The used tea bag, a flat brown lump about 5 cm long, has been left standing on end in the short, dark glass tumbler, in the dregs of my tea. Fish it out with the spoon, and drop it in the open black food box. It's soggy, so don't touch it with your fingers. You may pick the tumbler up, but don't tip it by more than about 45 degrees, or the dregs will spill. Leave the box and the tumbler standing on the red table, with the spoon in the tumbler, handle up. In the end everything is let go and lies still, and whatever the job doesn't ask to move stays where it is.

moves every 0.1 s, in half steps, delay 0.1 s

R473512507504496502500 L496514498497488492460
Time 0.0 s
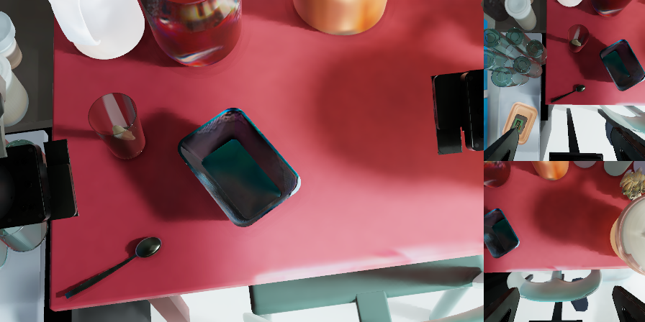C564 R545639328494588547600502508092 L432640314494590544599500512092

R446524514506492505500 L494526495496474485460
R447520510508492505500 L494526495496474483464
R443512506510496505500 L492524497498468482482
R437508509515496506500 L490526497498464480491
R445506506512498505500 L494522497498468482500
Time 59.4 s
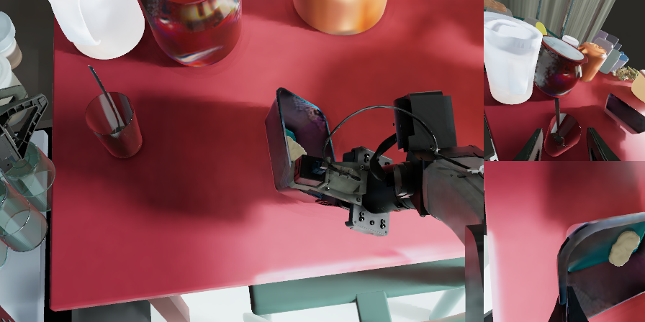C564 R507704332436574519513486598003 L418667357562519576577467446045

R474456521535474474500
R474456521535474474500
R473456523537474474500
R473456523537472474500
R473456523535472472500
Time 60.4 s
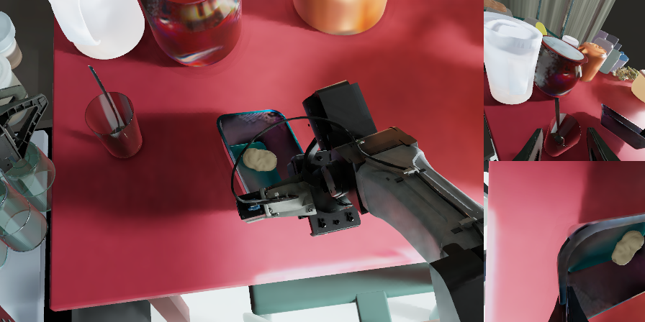C564 R500705331466593517477474594003 L418667357562519576577467446045

R471462529531474477500
R472462531528476479500
R471464531528476479500
R473466529528476481500
R473466527526476483500
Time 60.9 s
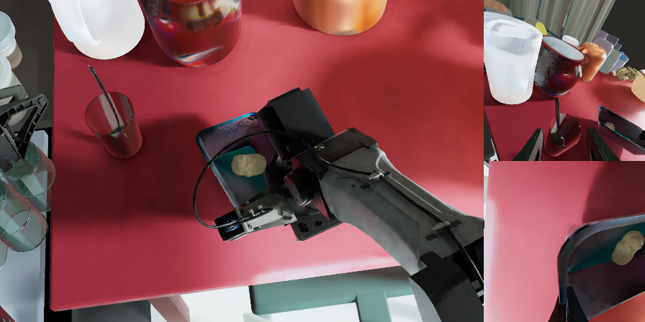C564 R497705331483596522460473588003 L418667357562519576577467446045

R475466527524478484500
R475468525522480486500
R481468526519484490500
R487468527517486492500
R487468525516488498500
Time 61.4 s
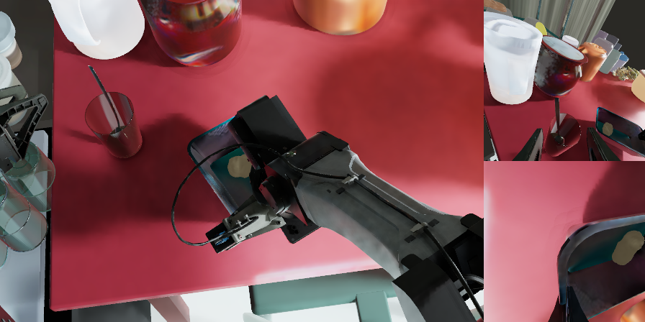C564 R496704331494596527450474583003 L418667357562519576577467446045

R485470525514488501500
R484470522514490503500
R484470522514492503500
R482470522512492505500
R482470522512492505500
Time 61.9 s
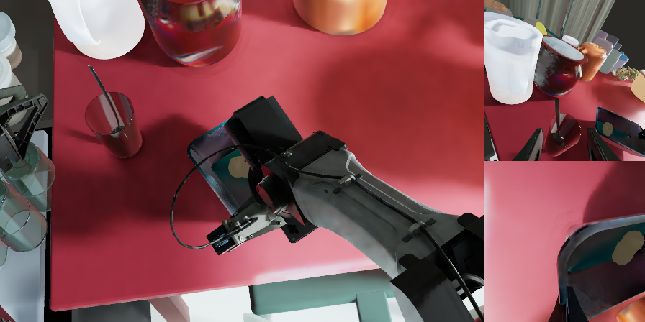C564 R496704332497596528448475581003 L418667357562519576577467446045

R484472520512492505500
R484474516510494505500
R487478513508496505500
R489480511507498507500
R493486507506500505500
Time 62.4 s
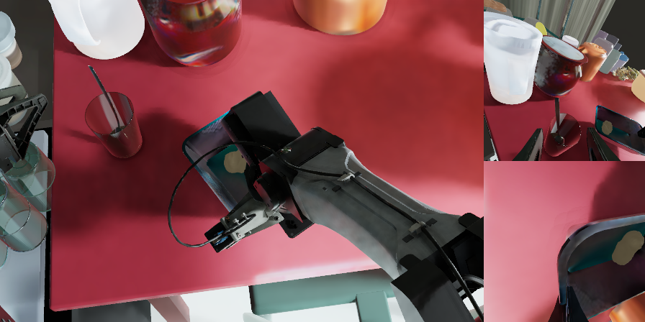C564 R495703333496595530445473579003 L418667357562519576577467446045

R496488502
R498490500
R498490502
R500492502
hold
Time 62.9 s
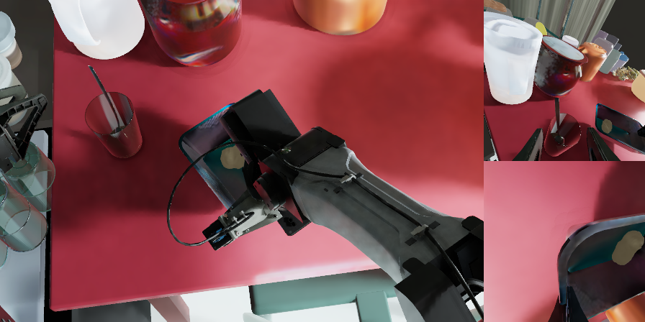C564 R495701334494595532445471578003 L418667357562519576577467446045

hold
hold
R500506500
R498512500
R498518498
R501524494
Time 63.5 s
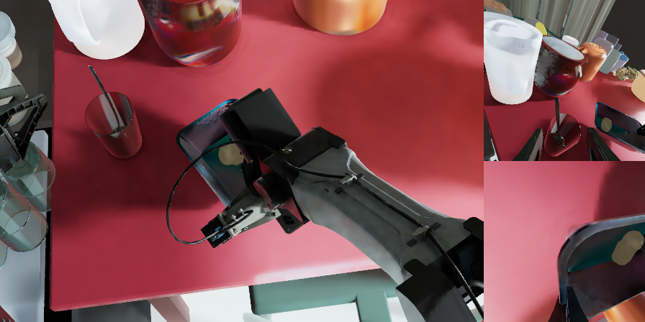C564 R494701335493594533446468578003 L418667357562519576577467446045

R503530490
R505536487492500497500
R508540483492500495500
R510544481490500495500
R515546477489500493500
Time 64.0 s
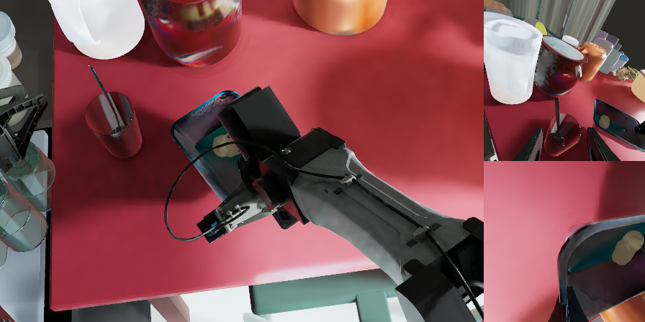C564 R492700337491593537446464576003 L418667357562519576577467446045

R513546477489500493500
R515544477489502493500
R515544477489502493500
R515542477487500493500
R513542477489500493500
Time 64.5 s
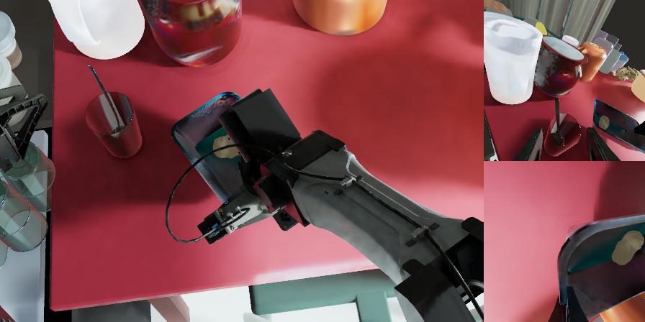C564 R492701337491592537446464576003 L418667357562519576577467446045

R513542477489500493500
R512538481489502493500
R507526489492502495500
R503512494
R502504496
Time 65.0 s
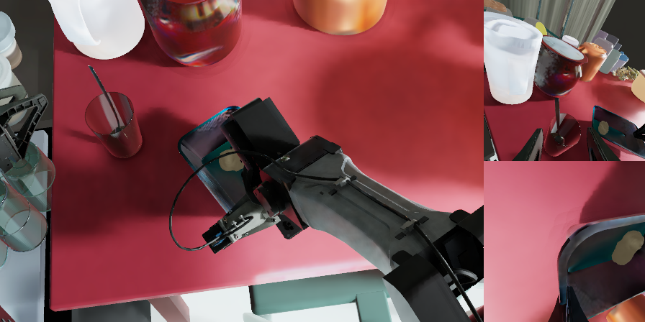C564 R494705334493594533445469578003 L418667357562519576577467446045

hold
hold
R500502498498500500539
R500502498498500500539
R500502498500500500521
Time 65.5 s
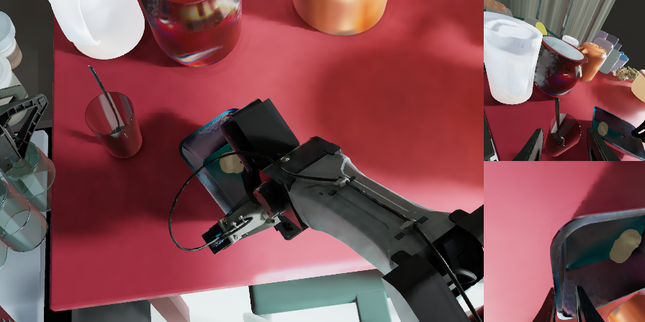C564 R494706334494594533446469578031 L418667357562519576577467446045

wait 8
R497492506
R495486508504500502500
R495478508
R493470507
R493458509506498505500
R489446513509498507500
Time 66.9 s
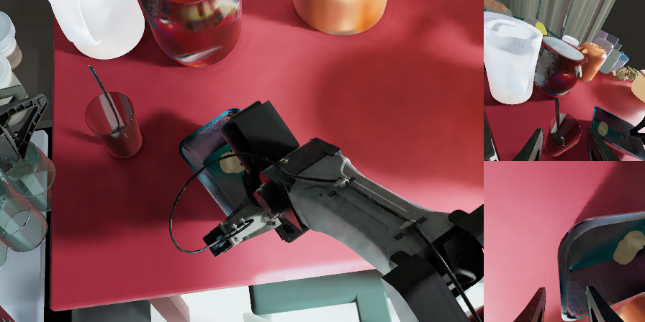C564 R494706333495595531445471579041 L418667357562519576577467446045

R486430519513500507500
R484416520515500510500
R482404522515500510500
R484400520515500512500
R484398516515500510500
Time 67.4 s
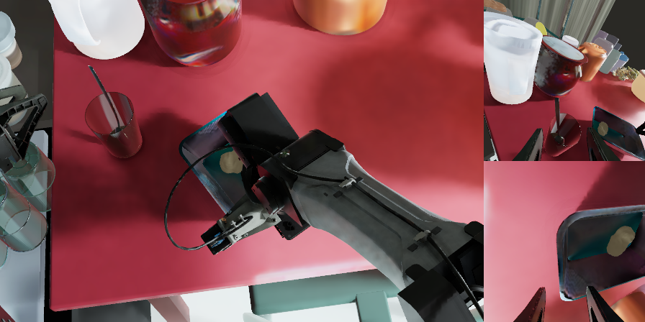C564 R494700332494595531445471578041 L418667357562519576577467446045

R489398511513500509500
R491406505511500507500
R496414502509500507500
R498434500508500505500
R500448500506502505500
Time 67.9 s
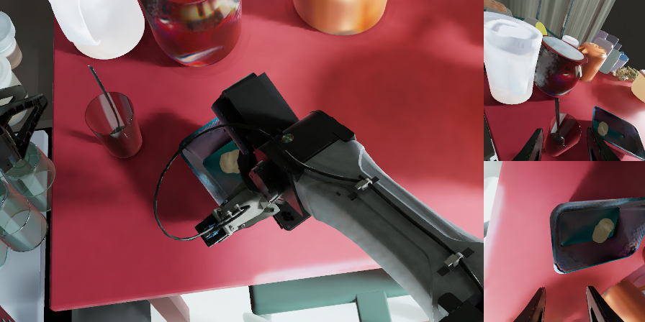C564 R494689331494595531445471578041 L418667357562519576577467446045

R502456498504502502500
R500458502506502503500
R495458508510500505500
R493458511509500507500
R495458512509500507500
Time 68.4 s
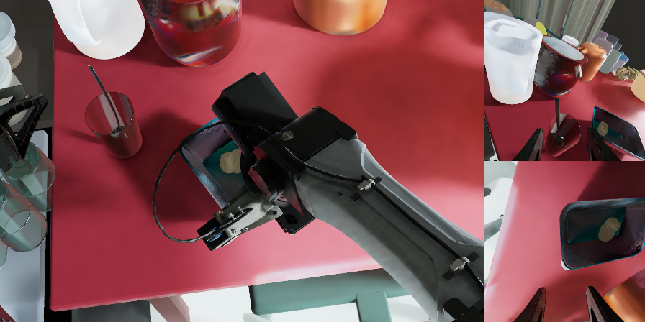C564 R495688329496596528444475579041 L418667357562519576577467446045

R495458512509500507500
R495460512509500507500
R495466512510500505500
R499480506506500503500
R502494502
hold
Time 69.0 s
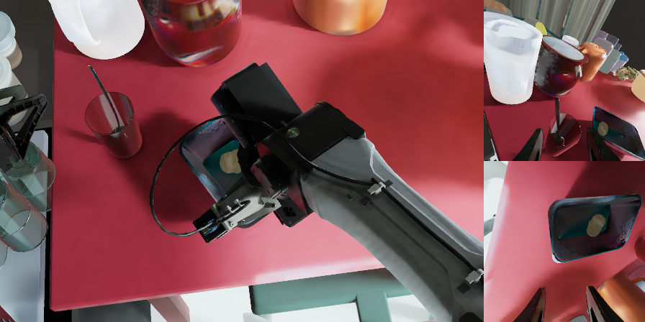C564 R494683330493594532445470578041 L418667357562519576577467446045

hold
hold
hold
hold
hold
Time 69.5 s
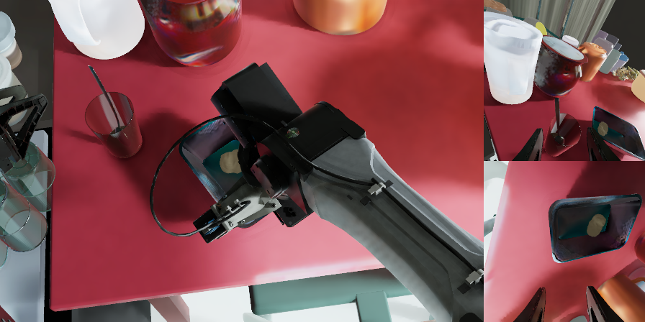C564 R494683330493595532445470578041 L418667357562519576577467446045

hold
hold
hold
hold
hold
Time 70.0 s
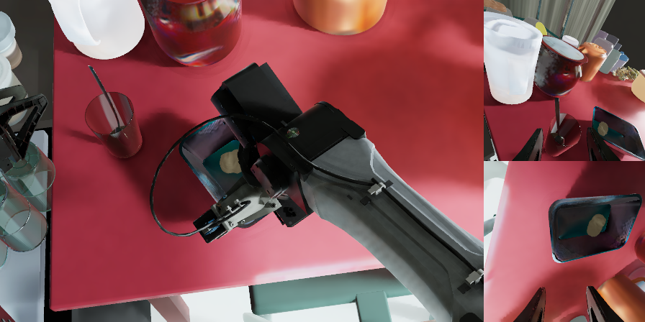C564 R494683330493595532445470578041 L418667357562519576577467446045

hold
hold
hold
hold
hold
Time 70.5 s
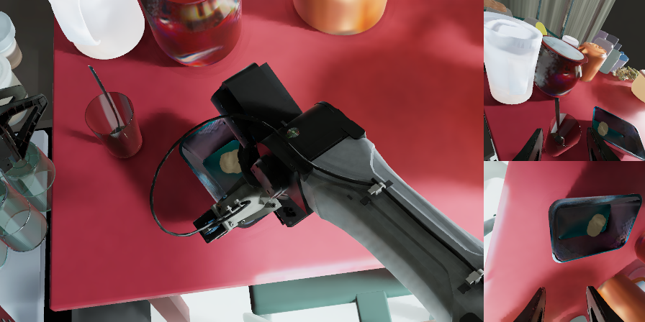C564 R494683330494594532445470578041 L418667357562519576577467446045

done
